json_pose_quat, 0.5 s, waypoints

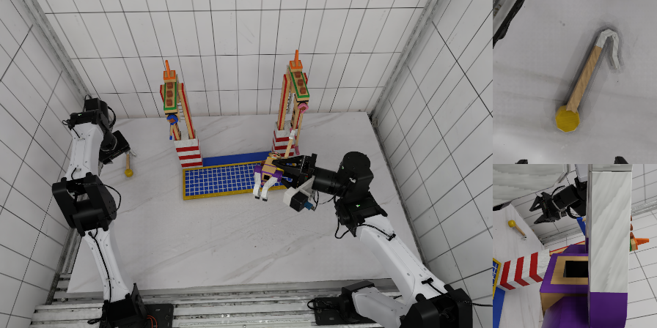R 290 -92 322, 35 94 -3, 33 -9 94, 31. L 496 421 111, 23 9 -97, 60 -80 7, 50. Camera -99 -2 933, 55 -2 -83, -4 -100 0
{"right": {"position": [0.290, -0.092, 0.322], "rotation": [0.004, 0.249, 0.674, 0.696], "gripper": 0.031}, "left": {"position": [0.496, 0.421, 0.111], "rotation": [0.007, -0.940, -0.318, -0.123], "gripper": 0.050}}

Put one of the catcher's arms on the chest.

{"right": {"position": [0.299, -0.096, 0.317], "rotation": [0.105, 0.187, 0.680, 0.701], "gripper": 0.000}, "left": {"position": [0.487, 0.417, 0.076], "rotation": [0.067, -0.920, -0.377, -0.078], "gripper": 0.051}}
